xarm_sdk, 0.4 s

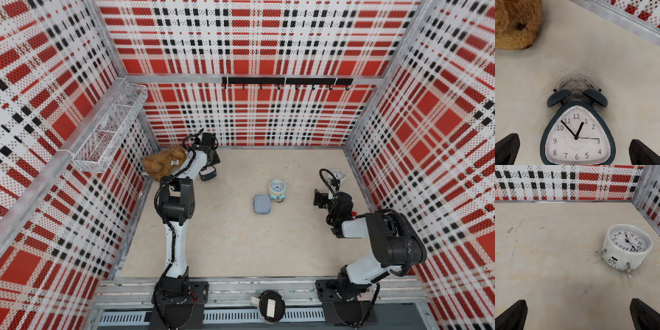R 391 -320 80, 93 -8 -36, -7 -100 4, 92. L 552 273 99, 51 23 -83, 44 -90 2, 92. Camera -123 76 888, 64 -2 -77, -2 -100 2
right.set_servo_cartesian([391.2, -319.6, 79.5, 174.2, -68.5, 1.4])
right.set_gripper_position(850)
left.set_servo_cartesian([552.4, 272.9, 98.9, 178.7, -34.0, 26.8])
left.set_gripper_position(850)

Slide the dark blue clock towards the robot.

left.set_servo_cartesian([555.0, 269.0, 90.8, 180.8, -28.9, 28.4])
